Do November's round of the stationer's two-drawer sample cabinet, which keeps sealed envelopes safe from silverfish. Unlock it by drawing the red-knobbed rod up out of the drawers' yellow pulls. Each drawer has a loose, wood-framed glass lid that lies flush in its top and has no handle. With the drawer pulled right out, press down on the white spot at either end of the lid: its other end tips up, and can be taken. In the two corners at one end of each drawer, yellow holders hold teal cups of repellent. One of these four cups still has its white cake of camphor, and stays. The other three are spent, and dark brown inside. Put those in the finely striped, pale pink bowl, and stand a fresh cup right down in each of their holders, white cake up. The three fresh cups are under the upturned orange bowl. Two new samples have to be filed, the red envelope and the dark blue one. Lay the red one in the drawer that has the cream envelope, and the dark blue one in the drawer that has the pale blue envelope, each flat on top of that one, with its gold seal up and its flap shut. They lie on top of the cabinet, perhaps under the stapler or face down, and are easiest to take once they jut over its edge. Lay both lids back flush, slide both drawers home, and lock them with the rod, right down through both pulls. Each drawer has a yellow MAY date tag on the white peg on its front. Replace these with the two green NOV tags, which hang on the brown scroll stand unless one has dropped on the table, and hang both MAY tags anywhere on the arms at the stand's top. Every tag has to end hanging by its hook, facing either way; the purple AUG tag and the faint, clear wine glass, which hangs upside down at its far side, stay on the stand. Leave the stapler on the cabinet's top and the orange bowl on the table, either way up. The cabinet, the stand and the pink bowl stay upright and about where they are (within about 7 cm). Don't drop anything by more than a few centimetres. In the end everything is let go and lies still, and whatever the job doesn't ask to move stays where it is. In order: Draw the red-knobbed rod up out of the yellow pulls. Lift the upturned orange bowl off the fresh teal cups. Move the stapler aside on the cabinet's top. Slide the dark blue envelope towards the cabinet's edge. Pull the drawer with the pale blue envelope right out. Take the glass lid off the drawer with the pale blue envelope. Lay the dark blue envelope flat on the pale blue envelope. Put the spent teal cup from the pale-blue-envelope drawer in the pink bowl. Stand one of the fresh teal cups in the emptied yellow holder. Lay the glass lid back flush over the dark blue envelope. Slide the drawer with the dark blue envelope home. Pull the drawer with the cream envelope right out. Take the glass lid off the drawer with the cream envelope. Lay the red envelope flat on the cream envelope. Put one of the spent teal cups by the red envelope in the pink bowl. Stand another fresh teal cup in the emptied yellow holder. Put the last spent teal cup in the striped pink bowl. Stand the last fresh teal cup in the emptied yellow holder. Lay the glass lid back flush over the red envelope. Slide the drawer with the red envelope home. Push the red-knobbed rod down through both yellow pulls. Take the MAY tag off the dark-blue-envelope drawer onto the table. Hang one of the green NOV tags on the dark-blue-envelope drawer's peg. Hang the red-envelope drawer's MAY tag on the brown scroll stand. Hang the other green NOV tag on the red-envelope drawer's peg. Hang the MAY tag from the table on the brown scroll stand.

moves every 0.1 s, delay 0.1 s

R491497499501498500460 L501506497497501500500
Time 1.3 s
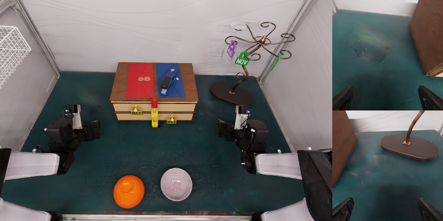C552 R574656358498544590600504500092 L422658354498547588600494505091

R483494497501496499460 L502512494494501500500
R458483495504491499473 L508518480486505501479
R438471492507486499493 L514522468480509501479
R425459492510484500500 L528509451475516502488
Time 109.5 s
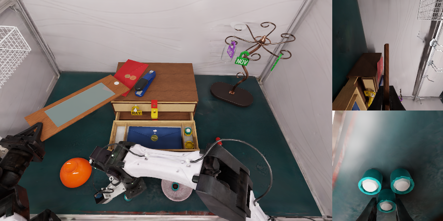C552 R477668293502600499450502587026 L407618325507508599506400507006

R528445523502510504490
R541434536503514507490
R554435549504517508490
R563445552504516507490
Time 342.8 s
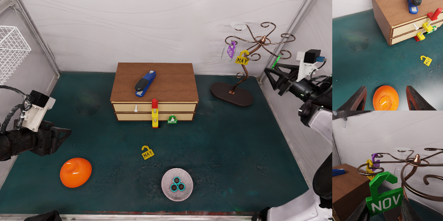C552 R594598376444499583583498556042 L426615320527567569593501463056

R501527502
R502528503497501501500
R502525504497501502500
R503524505496501502500
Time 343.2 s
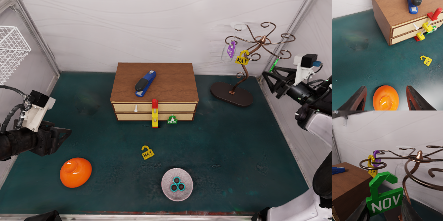C552 R593600375444498583583497556042 L426615320527567569593501463056

R507522495496500502500
R511521485497498502500
R522523472495503503500
R532519462495509503500
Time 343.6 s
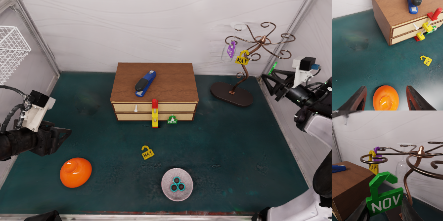C552 R594603373444499583583498556042 L426615320527567569593501463056

R503521459493513505500
R469523461492514507500
R441531468489515508500
R435534475488517509500
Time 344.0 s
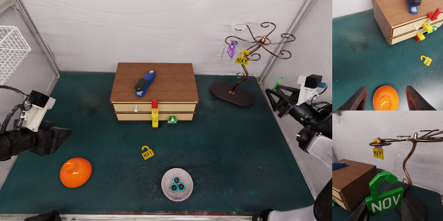C552 R587609358453503588588506547042 L426615320527567569593501463056

R441535480488522508500
R447536484487525507500
R448536487488526505500
R449535489488527504500
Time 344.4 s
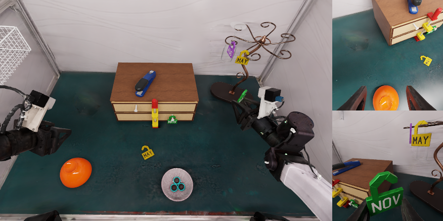C552 R558615349460507591591513539042 L426615320527567569593501463056

R448540491488527502500
R448541493488527500500
R449543497490527497500
R447536501494527496500
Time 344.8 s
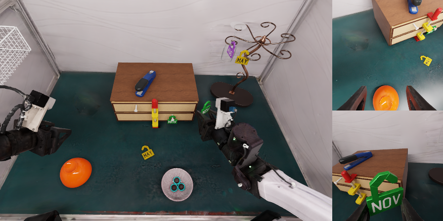C552 R530628343469521593595515528042 L426615320527567569593501463056

R445524504499526496500
R442517505503525496500
R441516507505524496500
R439520507506522494500
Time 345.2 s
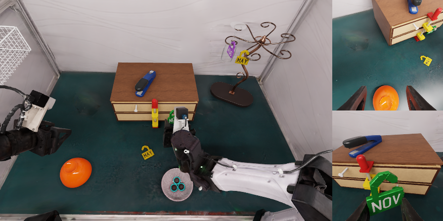C552 R503635344484524596599509515042 L426615320527567569593501463056

R438524508506520493500
R437527508507518492500
R442528508507515492500
R448528507506513493500
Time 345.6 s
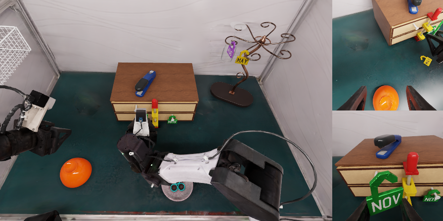C552 R476639346496517598600506503042 L426615320527567569593501463056

R468528513504510493500
R484527519503509493500
R501527521501507493500
R508527521500506494500
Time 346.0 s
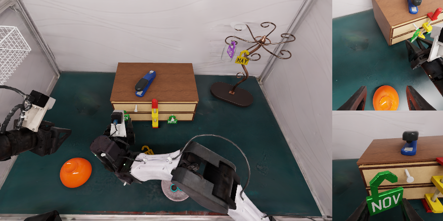C552 R464643349500513599600505499042 L426615320527567569593501463056

R512523517500506495500
R511519513500505496500
R508517507500503496500
R506516504500503497500
